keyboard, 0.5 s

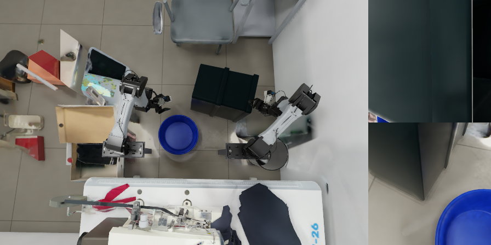R -112 1270 333, 74 65 16, 23 -1 -97, 72. L 460 1245 328, -45 75 48, 77 60 -22, 79. Camera 1705, 0 99 16, 100 0 0

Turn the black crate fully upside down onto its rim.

L> a3 f27 w10 i1 j2
